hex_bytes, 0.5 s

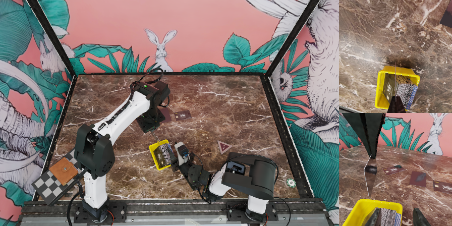R 24 791 333, -51 8 86, 86 -1 51, 37. L -66 755 399, 0 100 -2, 83 1 55, 0. Camera 893, 1 84 54, 100 -1 0

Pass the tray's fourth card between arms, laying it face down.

8107158198758457EA9F6800800800800800800FFF
